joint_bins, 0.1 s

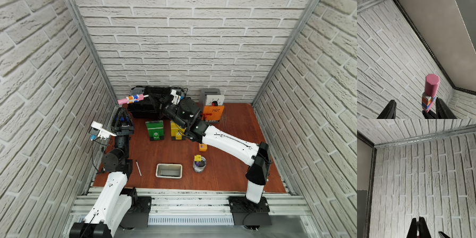R joints 57 108 103 18 4 98, 339 180 466, 59 78 21, -1 26 -97, 3. L joints -2 47 25 66 0 -53, 264 292 453, 72 -3 69, -58 -58 58, 46. Camera -117 68 885, 62 0 -78, 0 -100 1

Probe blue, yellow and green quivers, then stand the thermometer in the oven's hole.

128 129 128 128 130 130 0 128 128 128 128 128 128 130
